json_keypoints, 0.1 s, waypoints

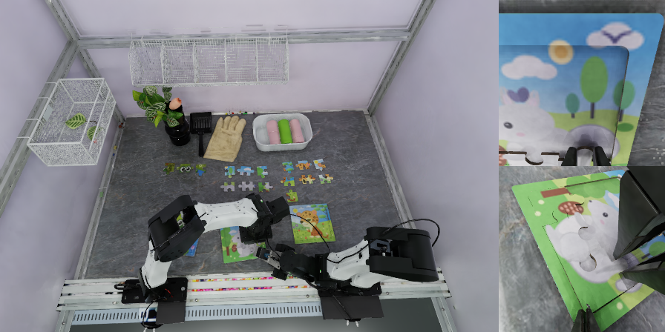R 98 -45 19, 43 67 -60, 90 -36 24, 0. L 155 -13 19, -2 2 -100, 12 -99 -2, 12. Camera -144 12 970, 53 -1 -85, -3 -100 0
{"right": {"points": [46.4, -125.9, 91.1, 88.7, -41.5, 16.3, 106.7, -48.8, 21.0]}, "left": {"points": [156.6, -16.0, 138.8, 156.5, -29.5, 18.5, 152.6, 2.5, 19.3]}}

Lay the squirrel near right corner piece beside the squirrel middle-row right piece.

{"left": {"points": [156.5, -15.6, 152.6, 156.7, -24.6, 32.5, 154.3, -4.8, 32.7]}}
